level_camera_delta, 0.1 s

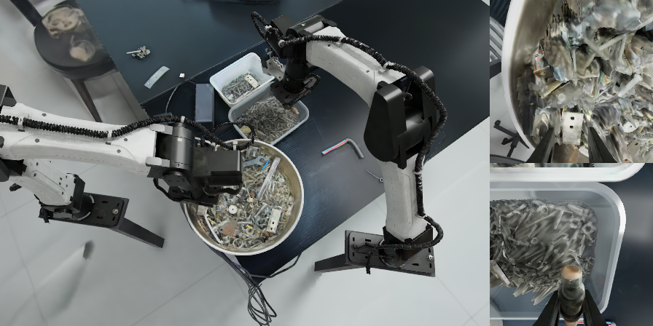R 120 691 453, -1 100 3, 79 -1 62, 22. L -94 662 182, 4 100 0, 98 -4 -17, 32. Camera 770, 0 93 37, 100 0 0

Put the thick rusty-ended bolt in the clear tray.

R499524503495499497478 L502513500500500504501
